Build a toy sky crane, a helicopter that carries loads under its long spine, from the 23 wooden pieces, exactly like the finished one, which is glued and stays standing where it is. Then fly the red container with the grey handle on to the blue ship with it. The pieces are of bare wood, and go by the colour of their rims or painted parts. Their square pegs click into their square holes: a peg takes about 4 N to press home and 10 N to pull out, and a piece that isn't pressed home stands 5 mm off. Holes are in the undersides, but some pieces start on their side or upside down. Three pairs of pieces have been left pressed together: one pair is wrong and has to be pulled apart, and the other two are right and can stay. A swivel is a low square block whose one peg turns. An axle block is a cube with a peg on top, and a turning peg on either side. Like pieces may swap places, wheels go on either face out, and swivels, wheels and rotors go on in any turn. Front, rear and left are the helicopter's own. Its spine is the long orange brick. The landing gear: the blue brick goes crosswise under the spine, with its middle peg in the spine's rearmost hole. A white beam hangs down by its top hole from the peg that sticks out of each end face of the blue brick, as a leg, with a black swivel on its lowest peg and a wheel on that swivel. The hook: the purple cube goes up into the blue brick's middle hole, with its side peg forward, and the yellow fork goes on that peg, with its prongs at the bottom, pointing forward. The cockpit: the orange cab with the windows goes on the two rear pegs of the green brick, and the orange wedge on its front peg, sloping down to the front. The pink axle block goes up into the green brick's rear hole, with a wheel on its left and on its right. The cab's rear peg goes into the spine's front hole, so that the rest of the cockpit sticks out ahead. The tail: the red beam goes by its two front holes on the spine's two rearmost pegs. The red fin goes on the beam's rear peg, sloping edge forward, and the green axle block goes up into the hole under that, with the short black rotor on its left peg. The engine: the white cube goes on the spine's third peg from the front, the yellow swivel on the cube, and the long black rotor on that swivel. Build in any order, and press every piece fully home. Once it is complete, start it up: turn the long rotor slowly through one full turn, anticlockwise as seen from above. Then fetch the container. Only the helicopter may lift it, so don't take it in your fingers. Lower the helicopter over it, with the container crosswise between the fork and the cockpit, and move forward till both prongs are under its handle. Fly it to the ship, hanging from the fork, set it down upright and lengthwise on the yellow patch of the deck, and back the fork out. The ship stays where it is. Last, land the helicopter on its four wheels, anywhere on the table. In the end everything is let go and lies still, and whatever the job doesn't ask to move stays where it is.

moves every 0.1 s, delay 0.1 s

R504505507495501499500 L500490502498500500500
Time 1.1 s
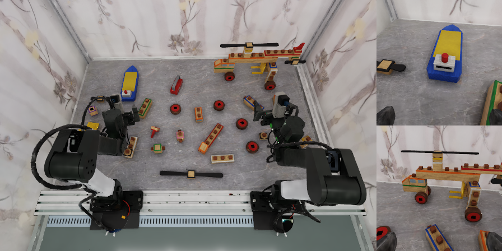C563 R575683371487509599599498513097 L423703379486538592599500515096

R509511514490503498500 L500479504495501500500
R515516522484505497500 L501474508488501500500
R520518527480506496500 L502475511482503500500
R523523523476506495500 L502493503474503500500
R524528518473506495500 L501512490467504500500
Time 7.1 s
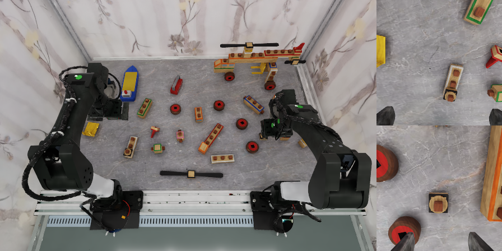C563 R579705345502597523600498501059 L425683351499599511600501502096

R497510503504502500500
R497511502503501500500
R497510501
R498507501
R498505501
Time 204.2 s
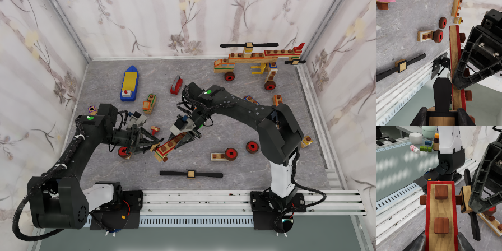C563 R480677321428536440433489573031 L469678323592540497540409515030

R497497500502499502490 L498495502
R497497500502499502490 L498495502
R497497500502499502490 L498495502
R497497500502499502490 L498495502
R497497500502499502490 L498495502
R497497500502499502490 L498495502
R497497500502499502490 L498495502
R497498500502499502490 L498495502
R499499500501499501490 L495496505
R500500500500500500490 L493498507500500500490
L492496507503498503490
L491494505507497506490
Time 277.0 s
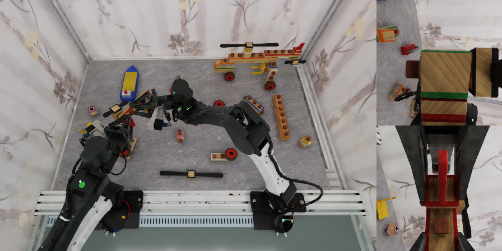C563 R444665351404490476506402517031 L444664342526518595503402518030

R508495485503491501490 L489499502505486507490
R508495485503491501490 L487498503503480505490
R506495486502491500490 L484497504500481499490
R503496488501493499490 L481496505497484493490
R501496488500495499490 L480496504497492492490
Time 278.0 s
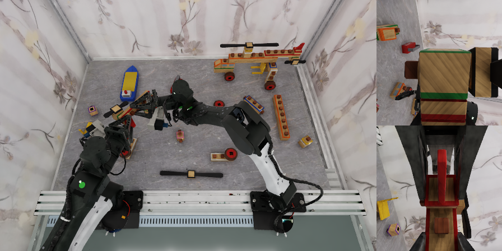C563 R444666350404490475505402518031 L444664341527518594503402518030

R503494492503495501490 L490496502502489502490
R502495496502497501490 L492495502502491501490
R500496500501499500490 L495496501502495500490
R498497503500501500490 L498495501501497499490
R498497504 L497495501501497499490
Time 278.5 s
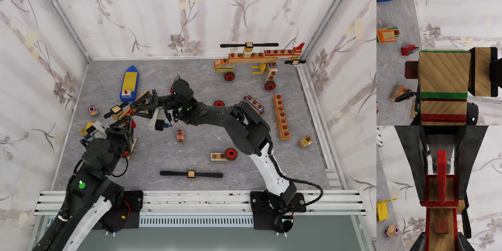C563 R445665350404490474506402517031 L445664341524518595504402517030

R497497507500503500490 L500495500501499499490
R496498510499505500490 L503495499502501499490
R495498512499506500490 L505495499
R495498512499506500490 L505495499
R495498512499506500490 L504495499
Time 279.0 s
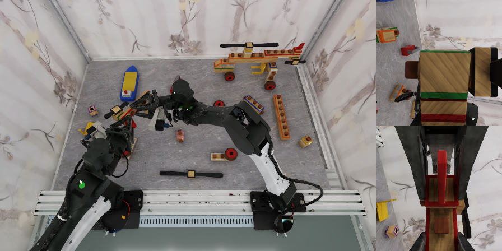C563 R445665350404490473506402516031 L445664341524518596504402517030

R495499512499506500490 L503495500
R495499512499506500490 L504495500
R495499512499506500490 L504495500501503499490
R495499512499506500490 L504495500501503499490
R495499512499506500490 L504495500
R495499512499506500490 L505496499501503499490
R496500511499506500490 L504496499
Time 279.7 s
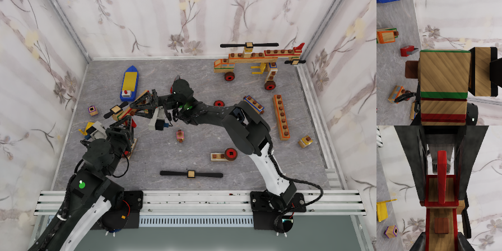C563 R445665350404490473506401516031 L445663341523517596503401517030

R496501510498505500490 L504497499
R497502509498505500490 L504498499
R497502509498505500490 L504499498
R497503509498505500490 L505500498
R498504508498505500490 L505500498
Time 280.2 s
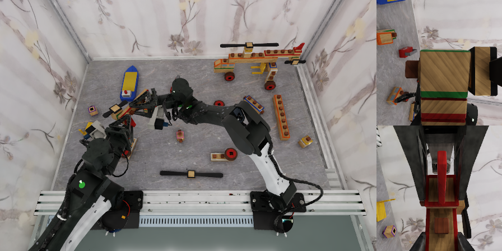C563 R444664350404490473506401516031 L444663341522516596503401516030

R498504508498505500490 L505500498
R498504508498505500490 L504500498
R498504508498505500490 L505500498
R498503508498504500490 L505500498500503499490
R498503508498504500490 L505500498500503499490
R498503508499504500490 L505500498500503499490
R499503508499504500490 L505500498500503499490
R499503508499504499490 L505499498500503499490
R499502508499504499490 L505499498500503499490
R499502508499504499490 L505499498500503499490
R499503508499504499490 L505499498500503499490
R499501504499502500490 L503500499500502500490
R500500499500500500490 L500500500500500500490
L500500500500500500520
L500500500500500500520
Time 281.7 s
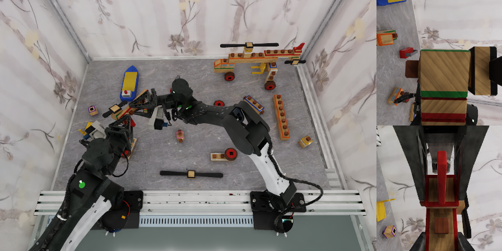C563 R444664350404489473506401516031 L444663341522517596504401516031

L500500500500500500518
R505505499500497498490 L494495501502497499500
R509509502500496497490 L492492501504495499500
R508508501500496497490 L491492502504495499500
R507508500500496497490 L492492501503495499500
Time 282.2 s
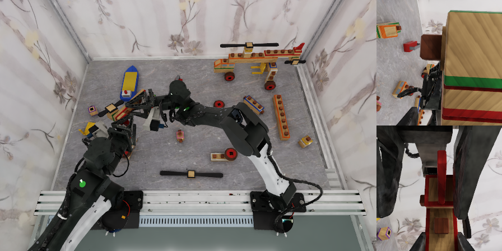C563 R442662349404487476509402515031 L447665341527520594505402519049

R505508499500497498490 L493493501503496499500
R509510502496499495490 L493493492503496499500
R514512506492500493490 L490491483502496499500
R524516513487503489490 L492495484501497500500
R531511520483507487490 L495501491
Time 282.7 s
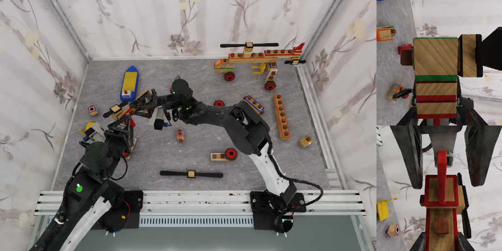C563 R445667351404491475504402520031 L445662338524515596503401515049

R536507520481509486490 L496499497
R537503518480510487490 L498497498
R536503513480509487490 L500496498
R536506511479509487490 L500496498
R537510509478510487490 L501498498
